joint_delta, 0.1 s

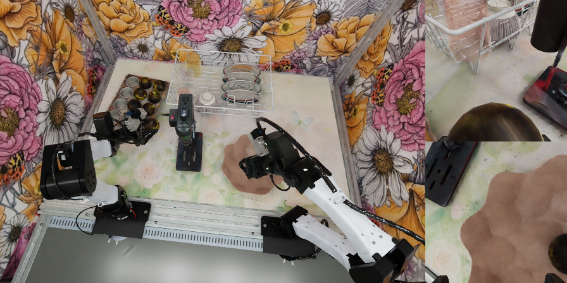R joints 38 52 46 -48 -8 13, 181 -134 168, 37 47 -80, 52 -82 -24, 69. L joints 16 83 23 21 57 31, 321 255 97, 65 -68 -35, -71 -70 4, 57. Camera -133 -23 895, 46 3 -89, 10 -99 2

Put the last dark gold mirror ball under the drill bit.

R478495497441544439501 L523516548436464530498
